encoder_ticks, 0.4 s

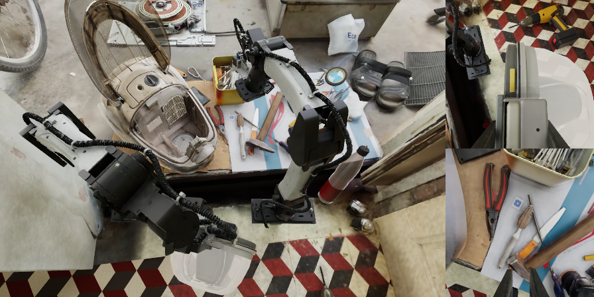R joints 19 97 91 -72 -4 -9, 330 -103 182, 18 14 -97, 48 -88 -3, 17. L joints -125 61 76 -70 -11 -16, -119 5 279, -17 -57 -80, -96 27 1, 42. Camera -196 -11 842, 46 -2 -89, 1 -100 2
2263,3146,3080,1234,2002,1947,17,621,2743,2914,1252,1919,1864,42

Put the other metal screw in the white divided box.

2504,3153,3116,1295,2058,2095,16,621,2743,2914,1252,1919,1864,23
